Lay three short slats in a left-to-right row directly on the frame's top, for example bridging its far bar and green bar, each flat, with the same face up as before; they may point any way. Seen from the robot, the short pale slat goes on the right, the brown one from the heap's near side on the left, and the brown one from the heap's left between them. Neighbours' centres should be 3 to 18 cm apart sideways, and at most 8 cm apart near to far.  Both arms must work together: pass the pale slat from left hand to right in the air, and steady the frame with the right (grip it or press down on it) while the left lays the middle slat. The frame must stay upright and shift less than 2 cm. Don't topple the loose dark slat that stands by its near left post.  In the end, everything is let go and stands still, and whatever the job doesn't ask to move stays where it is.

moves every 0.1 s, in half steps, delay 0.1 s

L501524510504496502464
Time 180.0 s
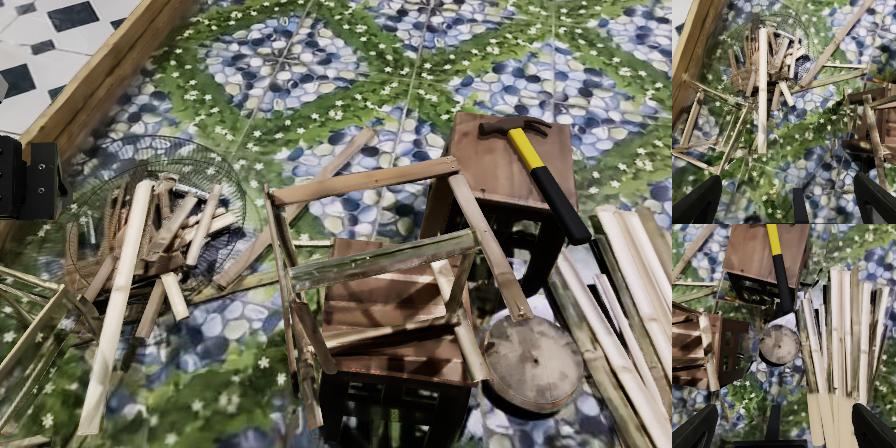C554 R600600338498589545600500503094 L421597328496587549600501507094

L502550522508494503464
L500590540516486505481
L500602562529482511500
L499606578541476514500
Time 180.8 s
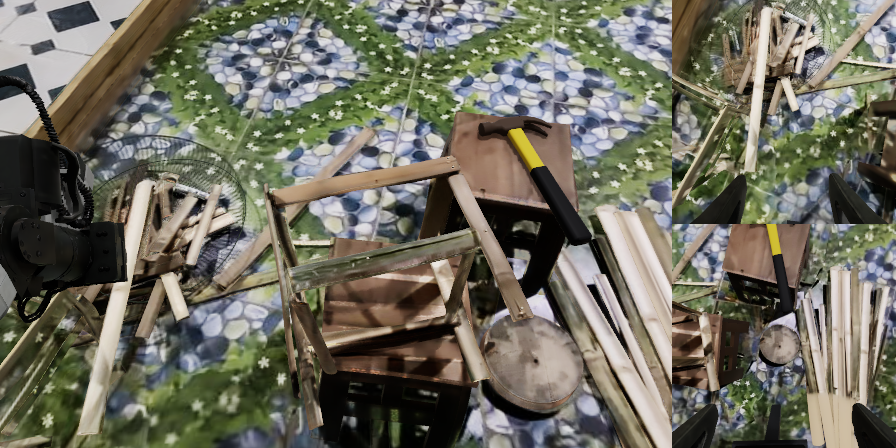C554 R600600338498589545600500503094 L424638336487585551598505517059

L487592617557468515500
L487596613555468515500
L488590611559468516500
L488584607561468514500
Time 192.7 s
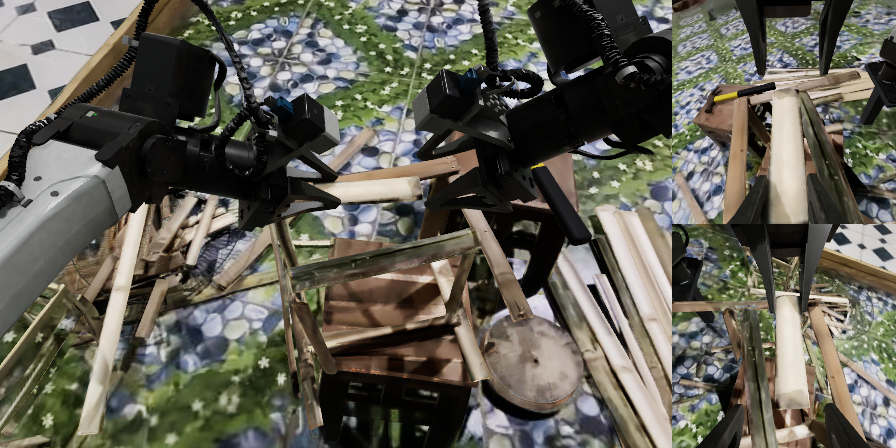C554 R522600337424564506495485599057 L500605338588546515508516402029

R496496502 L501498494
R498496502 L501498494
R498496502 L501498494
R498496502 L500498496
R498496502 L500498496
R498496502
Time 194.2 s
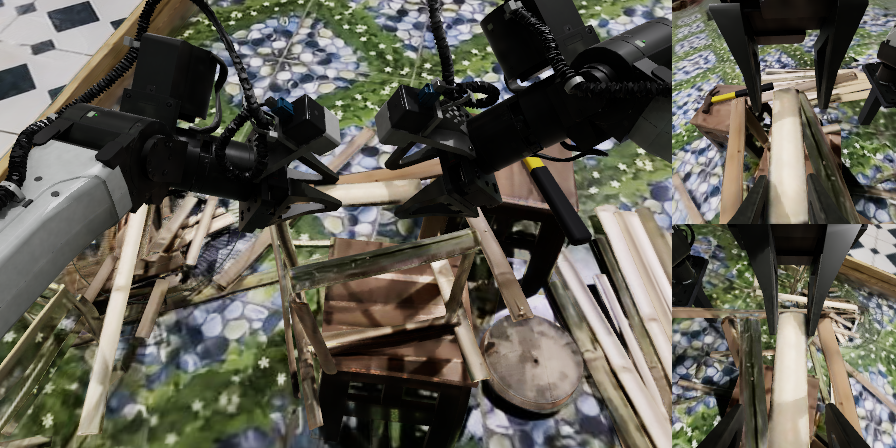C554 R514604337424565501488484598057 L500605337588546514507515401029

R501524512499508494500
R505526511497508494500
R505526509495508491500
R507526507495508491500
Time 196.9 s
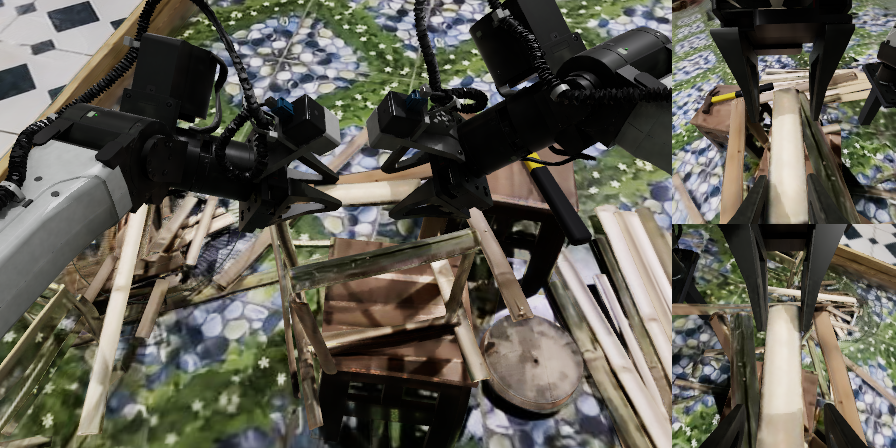C554 R513607338426567503491485599054 L500605337588546514507516401029

R502496498500500500491
R502496498500500500491
R502496498500500500491
R502496498500500502491
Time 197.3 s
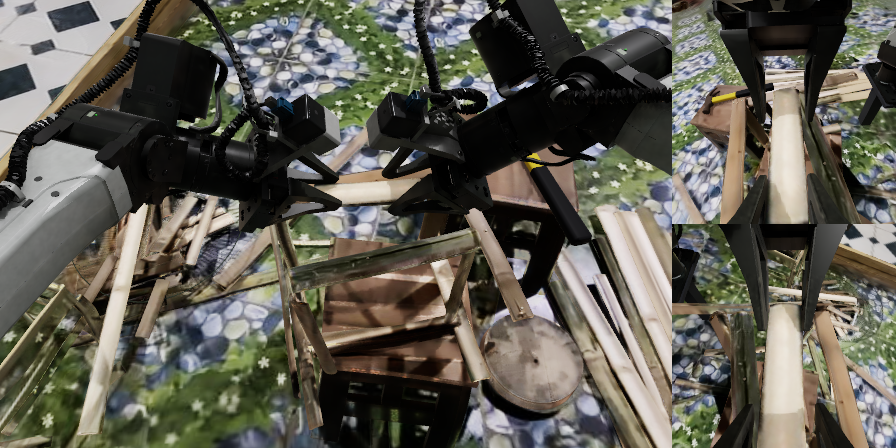C554 R513607338426567503491485599041 L500605337588546514507516402029

R502496498500500500491
R502496498500500500491
R500496498500500502491
R500494500502500502491
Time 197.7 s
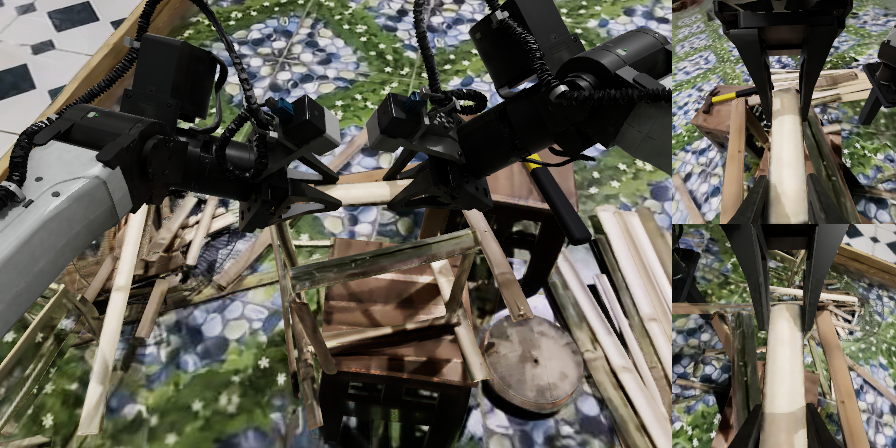C554 R513607338426568503491486599030 L500605337588546514507516402029

R500494500502500502495
R500494500502500502495
R500494500502500502495
R502494500502500502506
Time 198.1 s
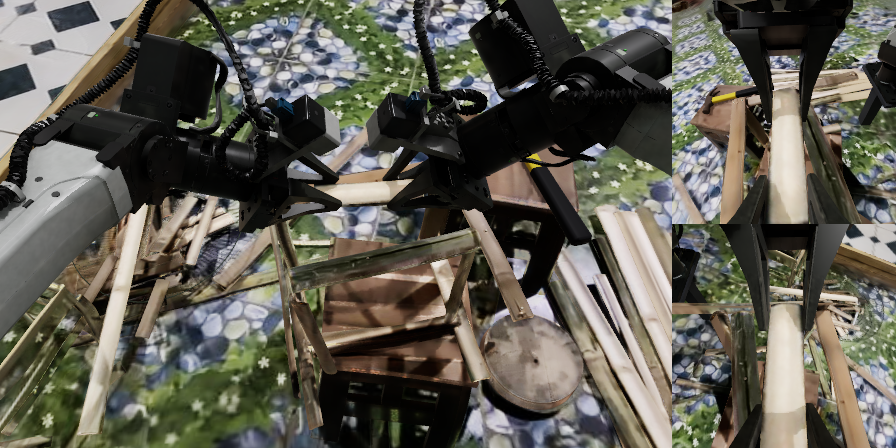C554 R513607338426568503491486599029 L500605337588546514507516402029

R502494500 L498500500500500500524
R500494500 L500500500500500500524
R500494500 L498500500500500500514
R500490502
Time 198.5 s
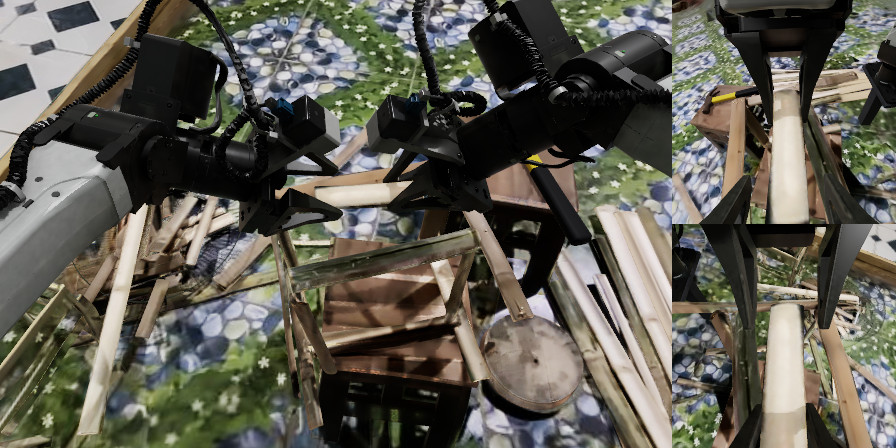C554 R513608338427568503491486599029 L500605337588546514507516402052

R500490502
R500488502
R500490502 L474490498
R500490502 L448478495
R500490502 L400478501493488505500
R500490502 L360472511491478511500
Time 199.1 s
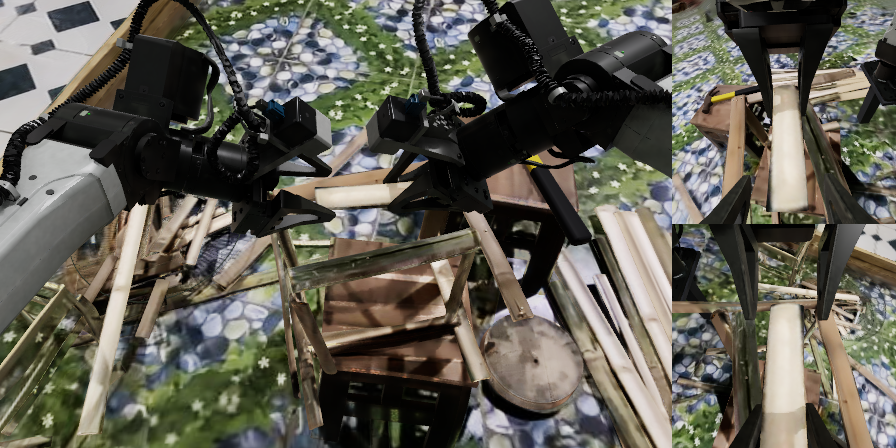C554 R513608338427568503491487599029 L496605337588546514507516401052

R502490502502510504500 L344482520488470517500
R506492505501520506500 L344500520482466520500
R511492507501538508500 L349526522476464524500
R513488511501554512500 L347546530470462525500
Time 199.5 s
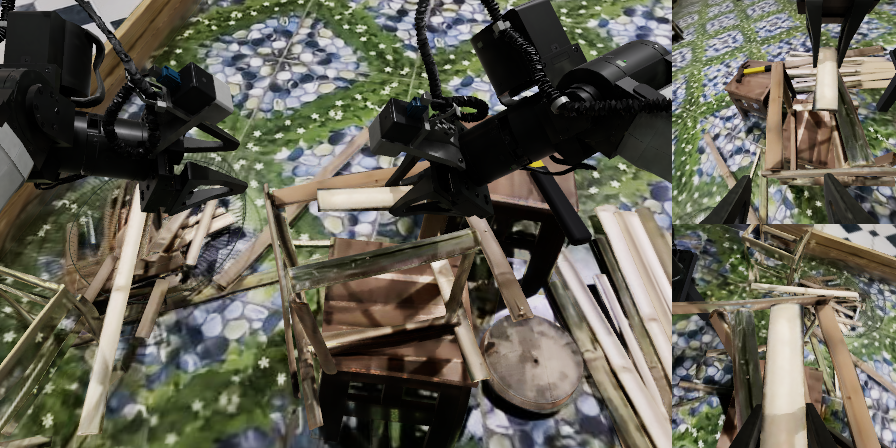C554 R514610337427568505496488599029 L471600343581551530525516405052

R512484517503564514500 L344564540467458529500
R512480525502570516500 L343572542467456529500
R511480535504574516500 L349584544467454531495
R512482539502576516500 L353592549469452531495
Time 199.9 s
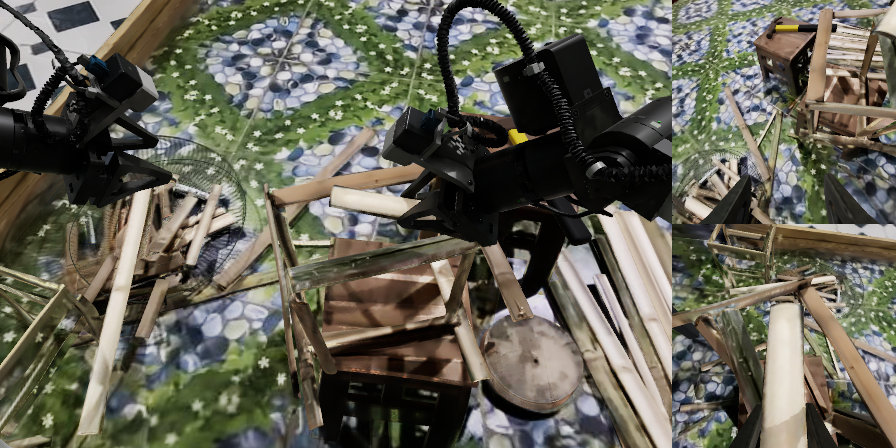C554 R517611335429566524524491597029 L447607351567562541545511411051

R516484540502578518500 L358606555469450531491
R518482540504580518500 L360614563471446531493
R521482538504582518500 L365626570473444532500
R523478538506582519500 L369638572473444530500
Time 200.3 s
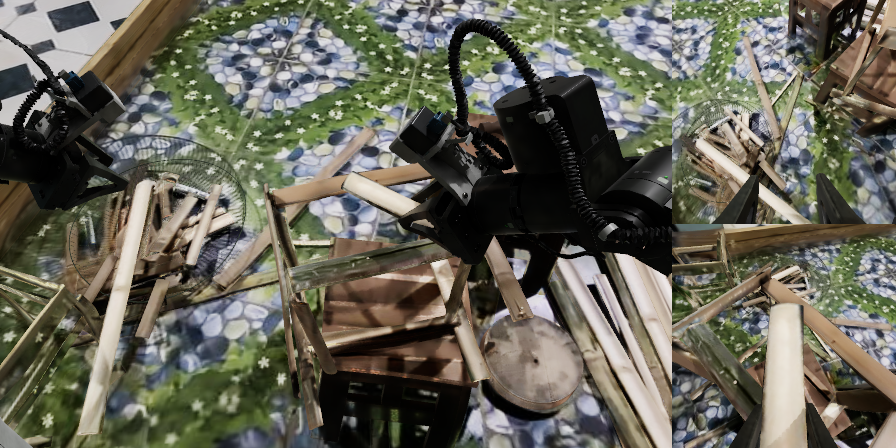C554 R519613336438564544555495584029 L428621358549575545561507421041

R525478538506584519500 L373650570473442530500
R529480537506584519500 L375654571473440530500
R529482535506584519500 L373654568475438530500
R529488533504584516500 L371650568477438532500
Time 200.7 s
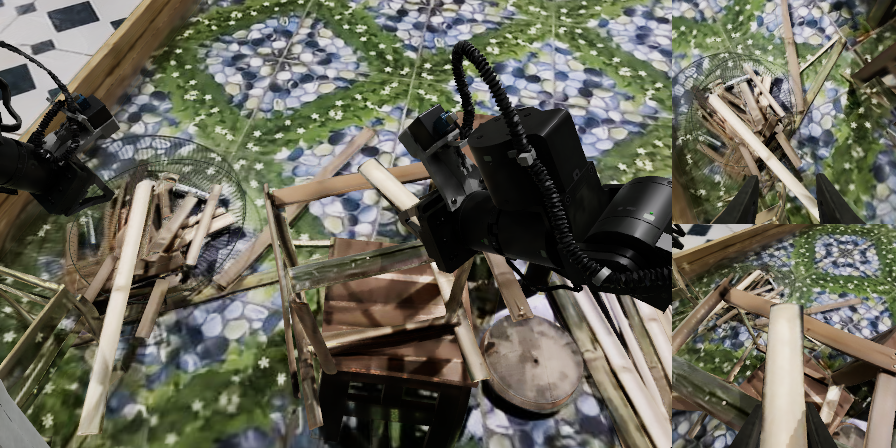C554 R520613338453562563580500560029 L413641369529584545576508436041

R529498533503576512500 L371650568479438532500
R527508533501566506500 L369642570481438534500
R523512528500546498500 L373636570485436537500
R518512524501530494500 L377636567486436539500
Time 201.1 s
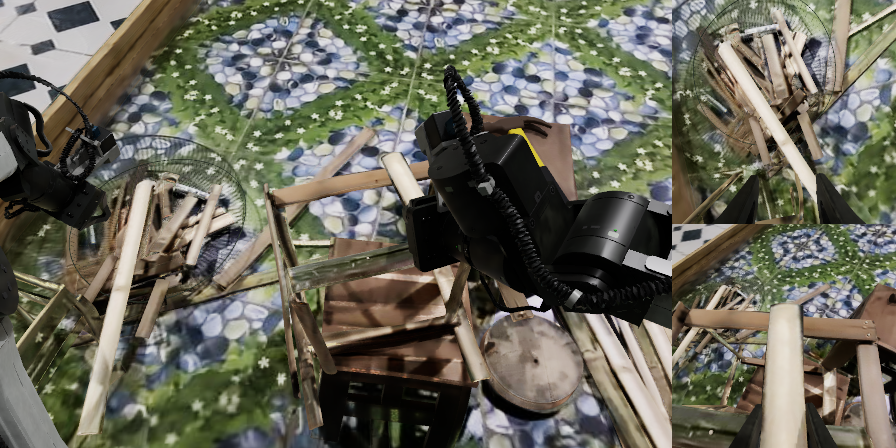C554 R523616340471561573594505533029 L400666377509592538588510454041

R508510519501518492500 L395640552485446531500
R502508516501512490500 L406646541482458522500
R501504514503508490500 L425638527483468514500
R501498512505508492500 L438630516483476508500
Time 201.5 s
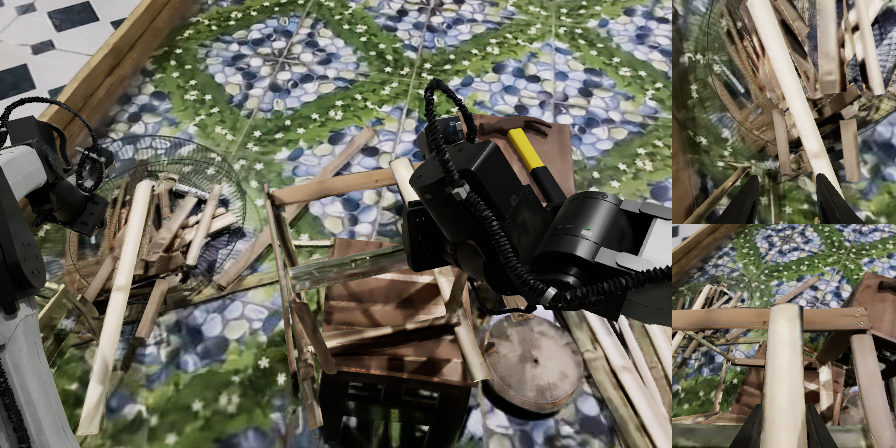C554 R524619341477564574596504526029 L387688386493595532594517471041

R501492512505506494500 L456614502481480506500
R501490512505506494500 L460606494482482504500
R501492512505506494500 L466592481480482504500
R501492512505506494500 L470584473480484504500
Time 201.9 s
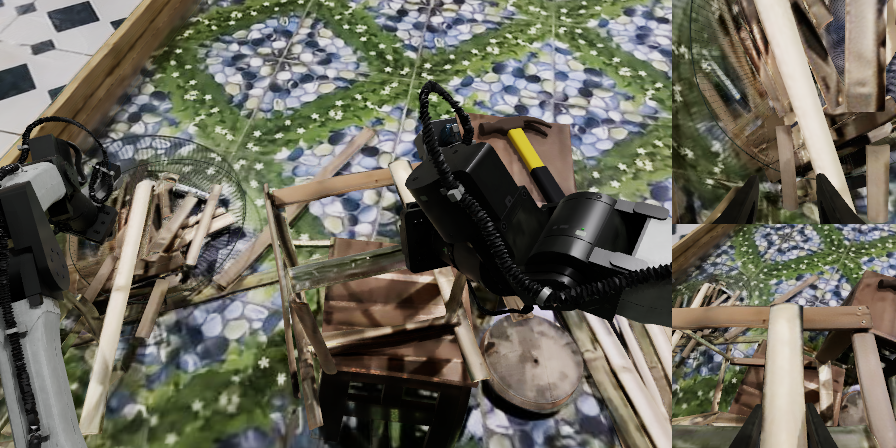C554 R523620341478564574596504526029 L384703392492595529595516474041

R501490512505506494500 L473568467480484504500
R501490512505506494500 L475556468482486504500
R501490512505506494500 L477542470484486504500
R501490512505506494500 L477536470484488504500
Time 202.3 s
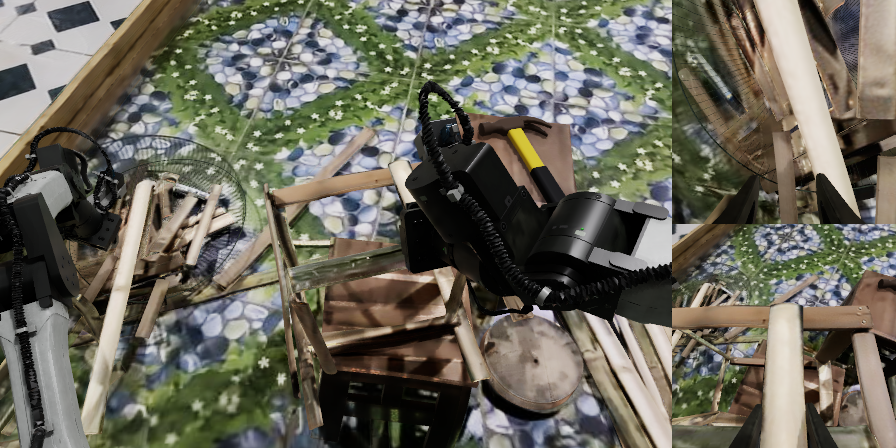C554 R523620341478564573596503526029 L383709392492596526596515475041

R503490512505506494500 L477532468486488505500
R503492510505506494500 L479534466486488505500
R504496504504504496500 L479536464484488504500
R504496504 L481536464484488504500
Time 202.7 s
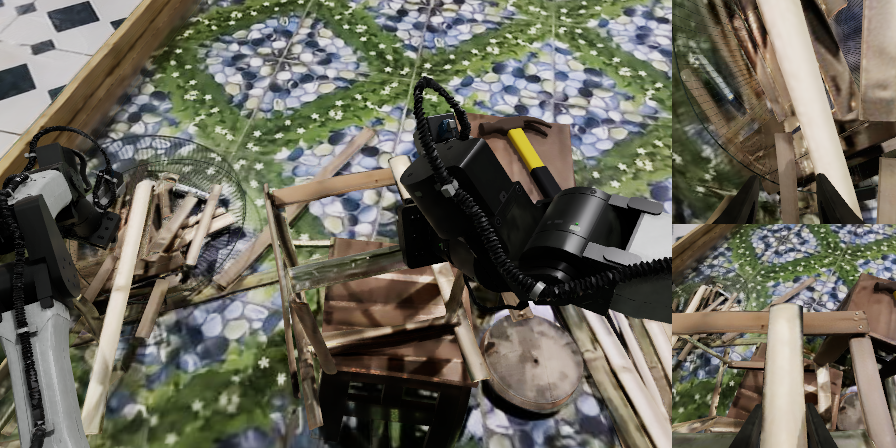C554 R523619342480563575597502525029 L383709393492596526596515475041

R502498502 L481536464484488504500
R502498504 L481536466486488505500
R502498502 L481536468486488505500
R502498502 L481536466486488505500
R502498502 L481536464484488504500
R502498504 L481536464484488504500
R502498504 L481536464484488504500
L481536466486488505500
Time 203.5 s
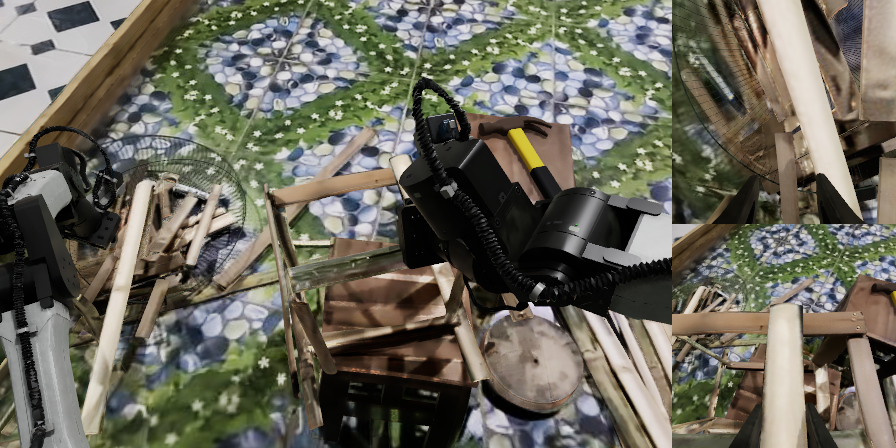C554 R523619342480563575597501524029 L383709393492596526596515475041

L481536468486488505500
L483532470487490505500
L484526474489490505500
L486522479489492505500
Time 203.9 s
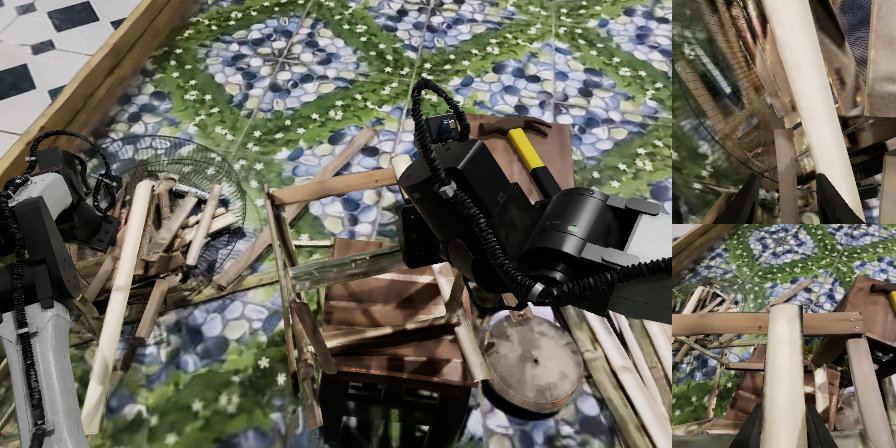C554 R524619342481563575597501524029 L382711391491597524596514477041

L486522477489492505500
L486522479490492503500
L486522479490492503500
L486520481492492503500
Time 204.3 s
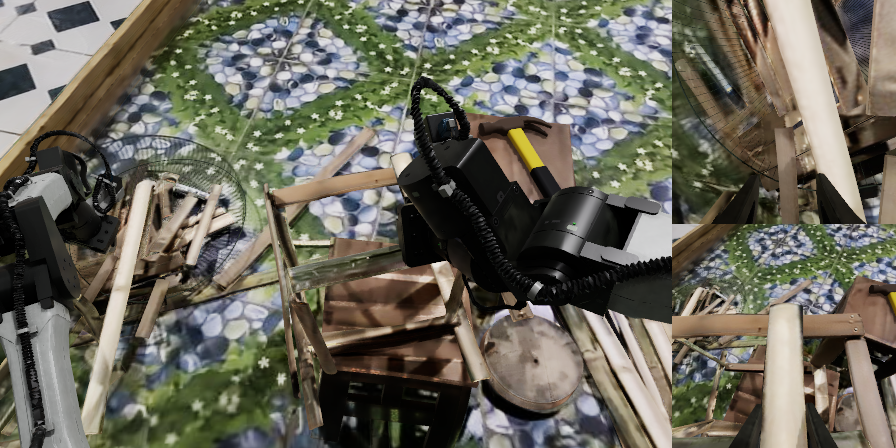C554 R524619342481563576597501523029 L382711391491597524596515477041

L488522479492492503500
L488522479492492503500
L488522477490494503500
R496508498496500498500 L485536466486492503500
R492516497 L482548456484490502500
R490522495494498495500 L479558450482490502500
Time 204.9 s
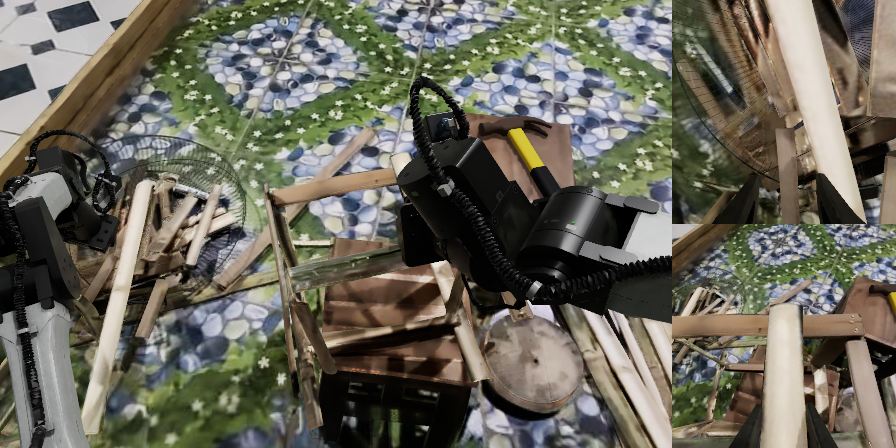C554 R523619342481563576597500524029 L382711391491597524596515477041

R491526493492498495500 L475566445482488500500
R492524495494500495500 L477570442480490500500
R493522493494500497500 L480570440480490500500
R494516495 L481568442480490500500
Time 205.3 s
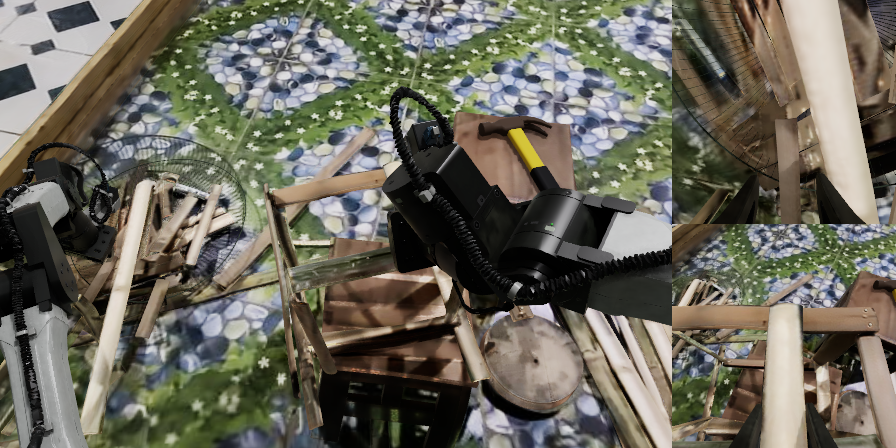C554 R522622342483565574597498525029 L379717387492598520597513479041

R496510496 L483564444480490500500
R498508498 L485560446482492502500
R498506496 L484554452484492502500
R500506498 L484540460486492503500
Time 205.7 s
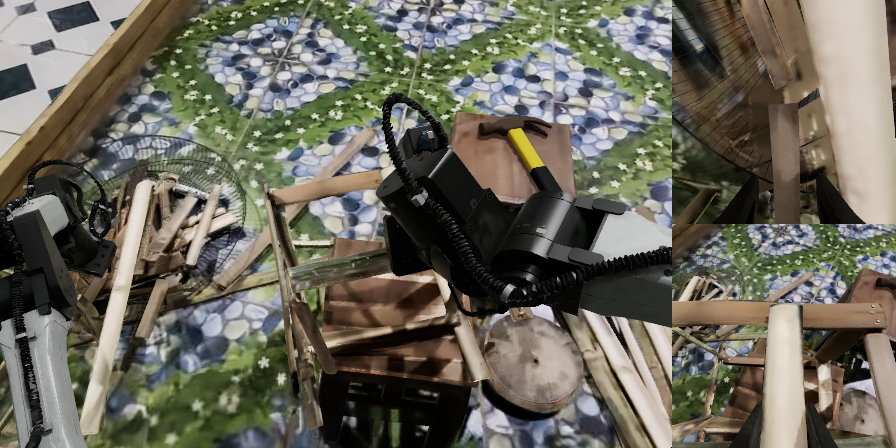C554 R521623342483566573597498525029 L378723382493599515598510481041

R500504498 L487536463486494503500
R500504498 L489534467488494503500
R500504498 L489528471487494505500
R500504498 L490522475489496505500
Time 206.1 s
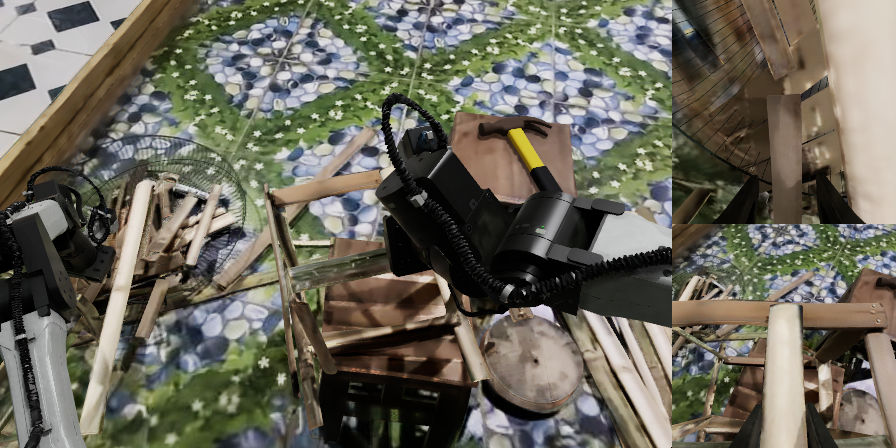C554 R521623342483566573597498525029 L377725381493599514598509482041

R500504498 L490522475489496505500
R500504498 L490522475490496503500
R500504498 L490522475490496503500
R500504498 L490522475490496503500
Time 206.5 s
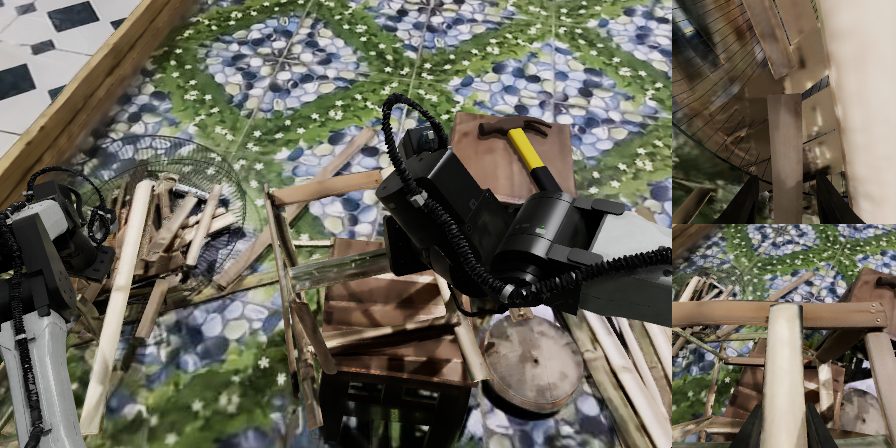C554 R521623342483566573597498524029 L377725380493599514598509482041

R500504498 L490522475490496503500
R500504498 L490522475490496503500
R500504498 L492520477490496503500
R500504498 L494512483492496503500
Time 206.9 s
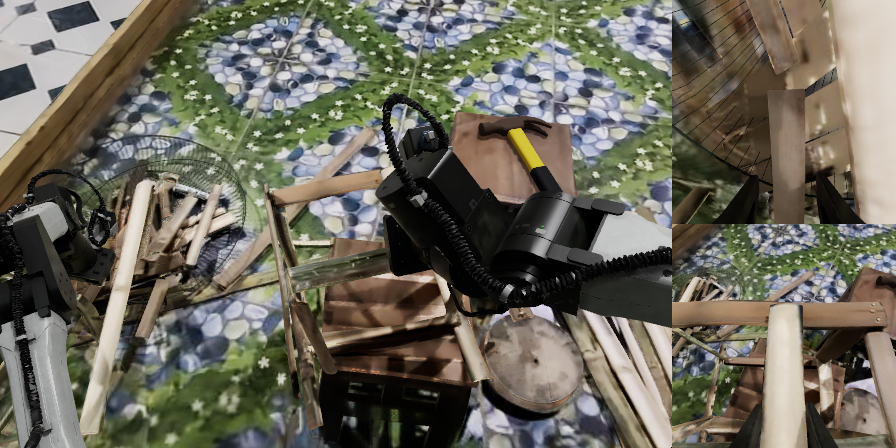C554 R521623342483566573597499524029 L377727379492599512598510482041

R500504498 L497502492
R500504498 L498496498
L500496500
L500496500
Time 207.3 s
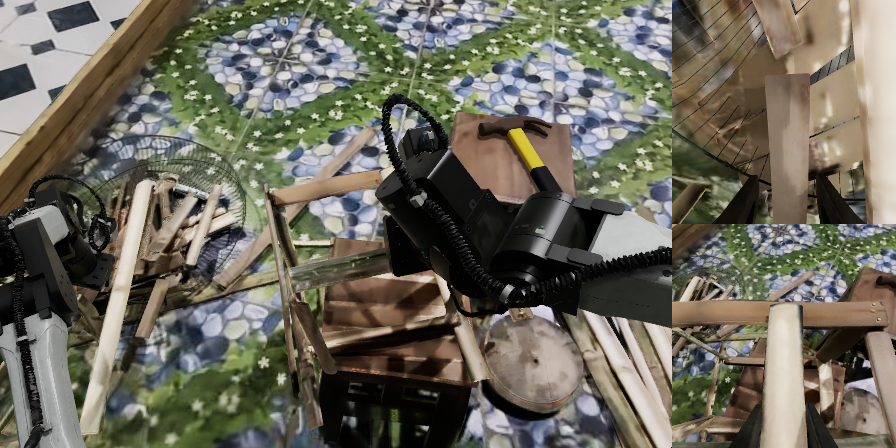C554 R521624342483566573597499524029 L376728377491599509598510482041

L500496500
L500496500
L500496500
L500496500
L502496502
L502496502
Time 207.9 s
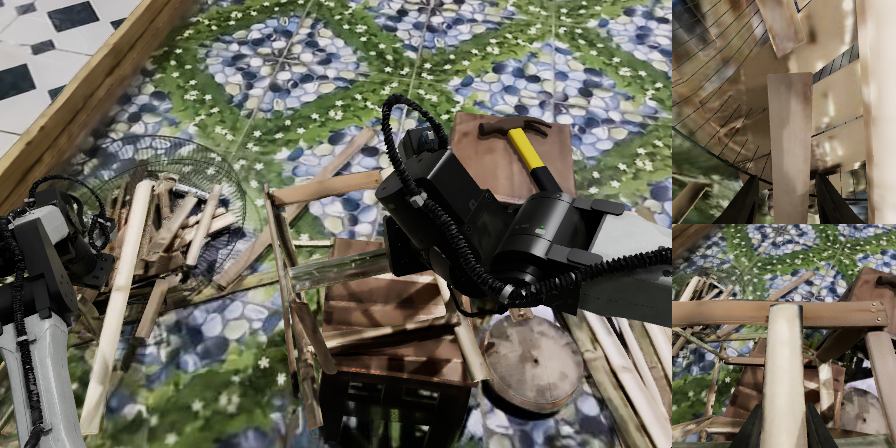C554 R521624342483566573597498524029 L376728377491599509598510483041

L502496502
L502496502
L502496502
L502496502
R500502498498498498526 L502496502502502500495
R500502498498498498526 L502496504502502500495
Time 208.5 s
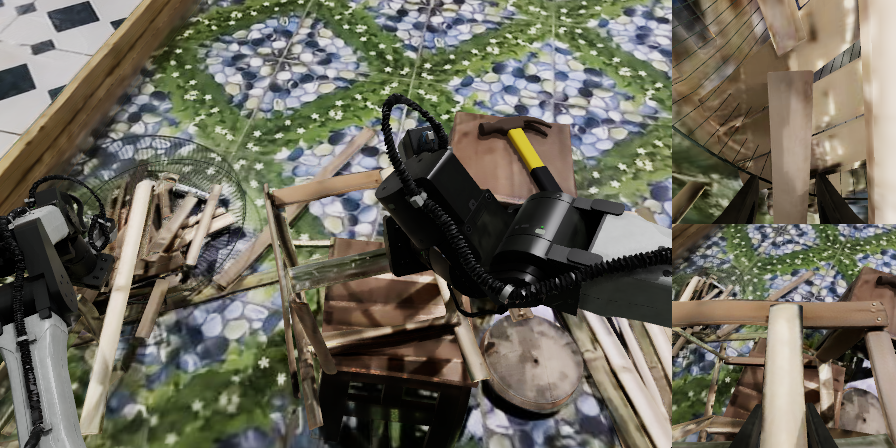C554 R521624342483566573597498524039 L376728377491599508598510484039

R500502500498500500516 L502496502500502500494
L502496502500502500494
L502496504502502500494
L502496504502502500494
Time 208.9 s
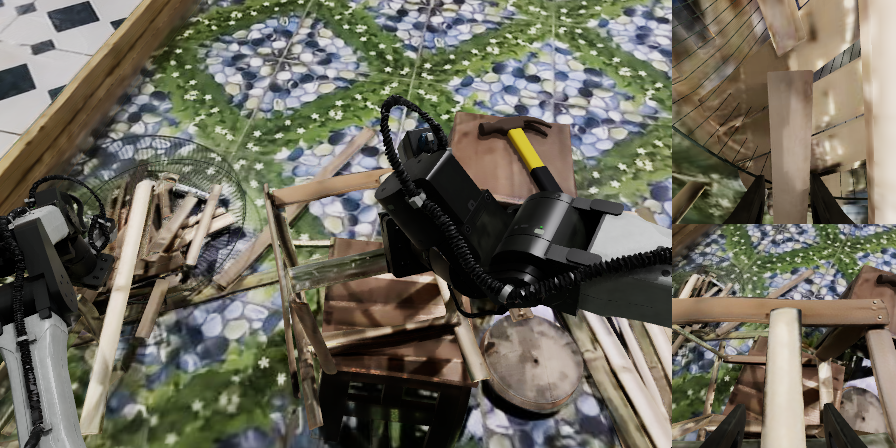C554 R521624341483567573597498524054 L376728377491599508598510484031

L502496504502502500494
L502496504502502500494
L502496504502502500494
L502496504502502500494
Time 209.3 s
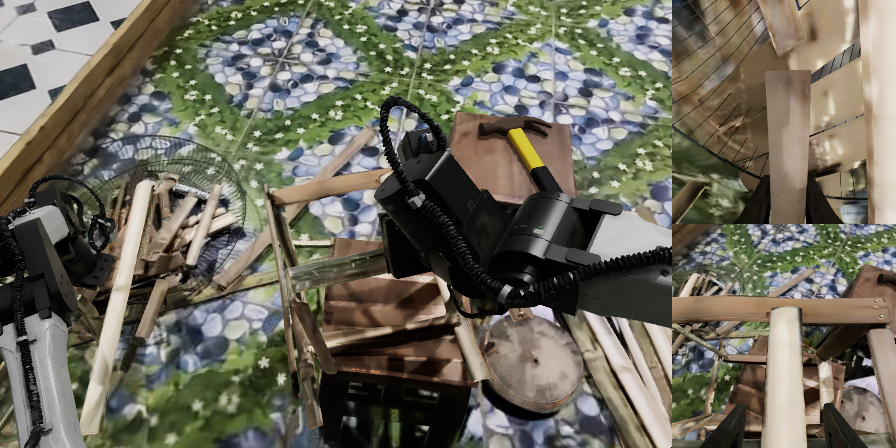C554 R521624341483567572597498524054 L376728377491599508598510484023

R500496502 L502496502502500500494
R500496502 L502496502500500500495
R500496502 L502496500500502500495
R504476498506500505500 L502478502502502500507
R509458495507500511500 L504460504
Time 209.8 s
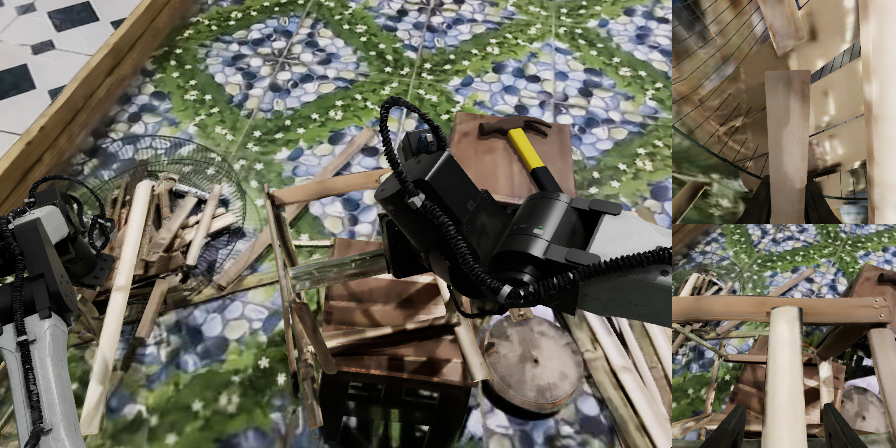C554 R521624341483567572597498524054 L376728377491599508598510484022

R526426496512500519500 L510414503504502498500
R543396496518500526500 L515366509508502499500
R563410510512502521500 L525320514512498499500
R578448525503504508500 L532292521518494500500
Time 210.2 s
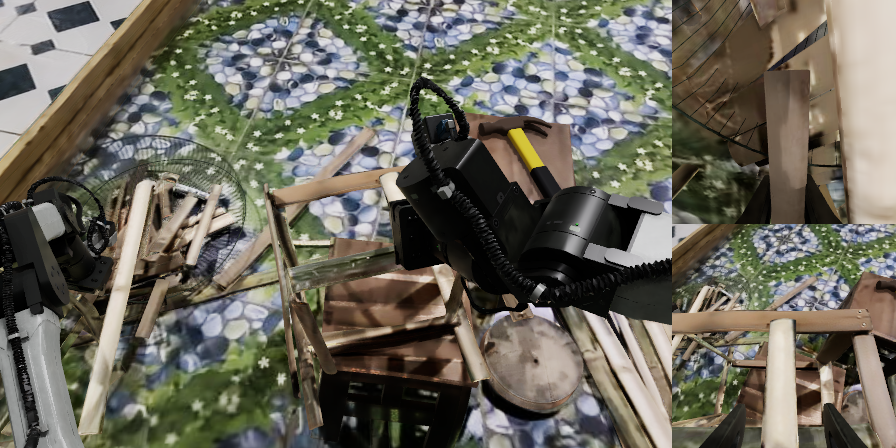C554 R524616341478562575597506524054 L378722372493600505598508483022

R583494536492502497500 L557296511519488494500
R577516533487498491500 L583318494513484489500
R562524526487494491500 L605342476508482483500
R544530518487492489500 L612356466506480480500
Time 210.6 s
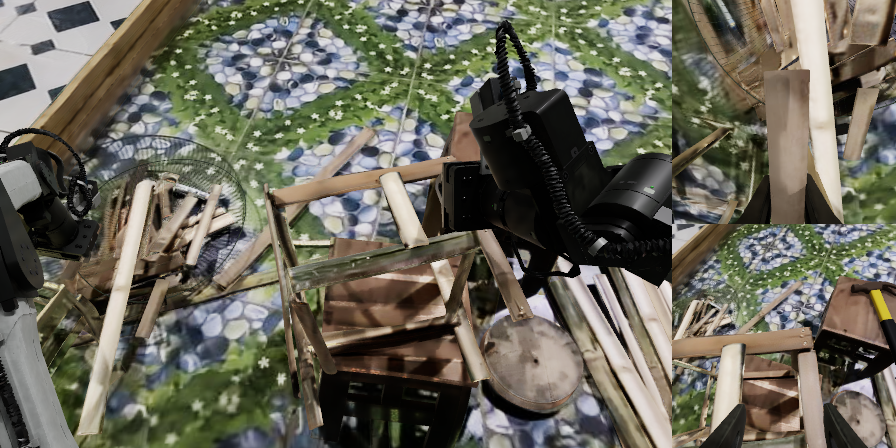C554 R537613348482564575598508517054 L384693373491599512599510489022

R521538510487490489500 L612356460506480478500
R506548505487490487500 L610350462508478479500
R496556504485490487500 L608344462508478479500
R496556504487492487500 L610344460508476479500
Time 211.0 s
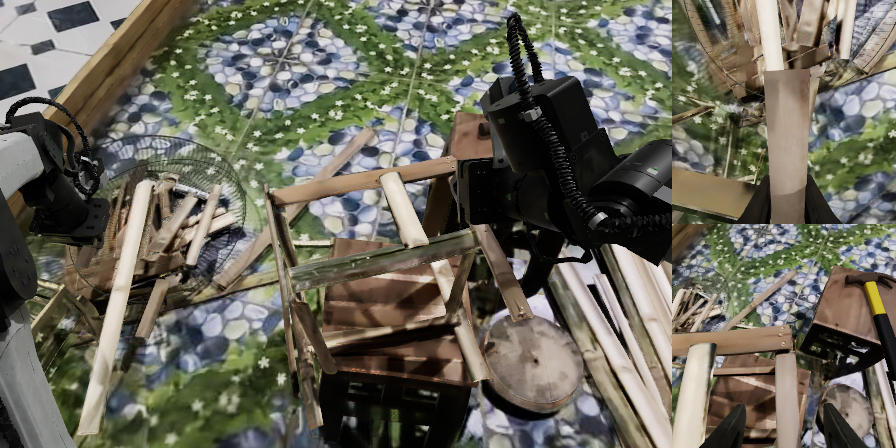C554 R541618351484569570598505518054 L399673367496599514600504498022

R498548504489494489500 L613350452506476478500
R500542504491496489500 L615354447504476476500
R500536502493496491500 L614358442502478476500
R502530502495496491500 L612358440500476476500
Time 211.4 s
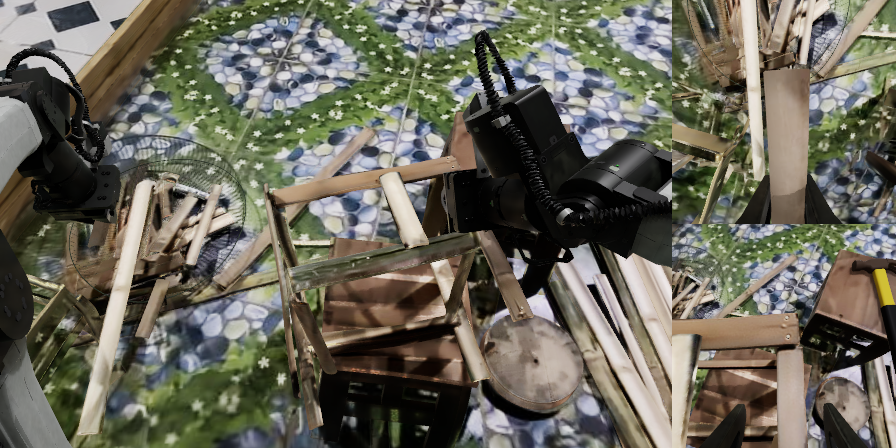C554 R540624352486574566598501519054 L414651362501598518600498507022

R504522500497496494500 L616356443502476476500
R504518500496496496500 L619350449506474476500
R504514500 L629354450508474477500
R504512500 L638364447508472477500
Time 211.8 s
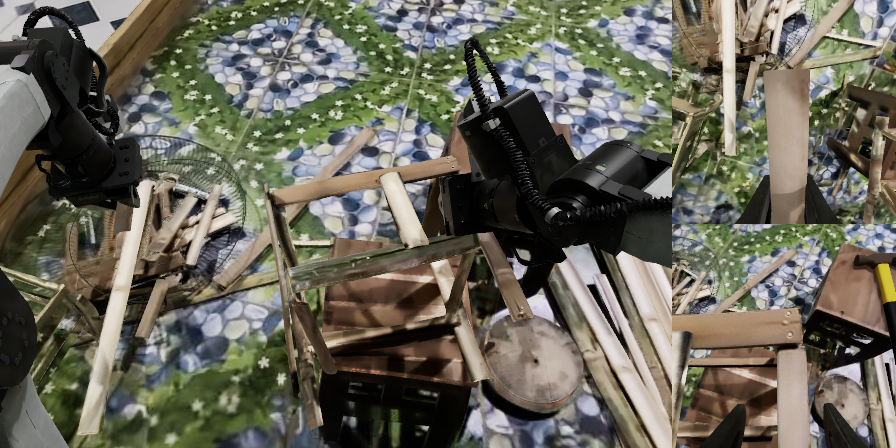C554 R539627352487576564598500519054 L431632356506598519598490517022

R504510498 L648386447504478480500
R504510498 L653404448501482484500
R504508498 L657430454501486488500
R504508498 L655452458501486492500
